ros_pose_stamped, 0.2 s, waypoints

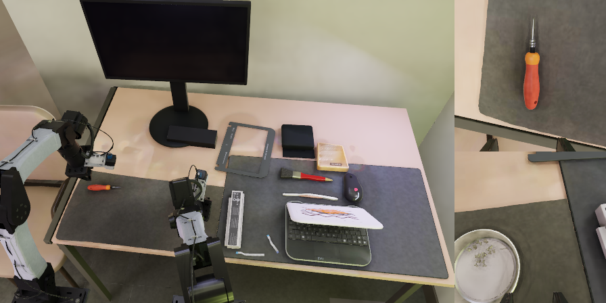R 312 -175 77, 68 -10 -73, -18 -98 -3, 30. L 371 198 118, 15 -4 -99, -98 -12 -14, 41. Camera -288 -311 1076, 63 5 -77, 7 -100 0
right_pose: {position: {x: 0.3123, y: -0.1754, z: 0.0774}, orientation: {x: 0.925, y: -0.089, z: 0.369, w: 0.021}}
right_gripper: {position: 0.0296}
left_pose: {position: {x: 0.3714, y: 0.1975, z: 0.1179}, orientation: {x: -0.745, y: 0.662, z: -0.068, w: 0.033}}
left_gripper: {position: 0.0414}

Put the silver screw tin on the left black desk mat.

finished: true
